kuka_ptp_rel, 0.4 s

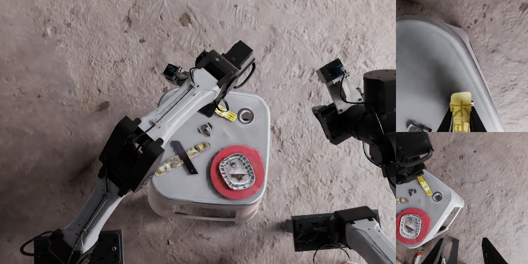R joints 6 61 65 -62 -10 -17, 256 -254 233, 50 23 -84, 42 -91 0, 47. L joints -46 144 125 -73 -8 -103, 346 -16 18, 7 13 -99, 83 -55 -1, 20. Camera 60 21 1065, 19 -2 -98, -8 -100 0

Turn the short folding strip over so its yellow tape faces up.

R: GRIP(47.9)
L: PTP_REL {A1 0.03, A2 -0.41, A3 -0.96, A4 0.49, A5 0.00, A6 0.03}
L: GRIP(35.2)
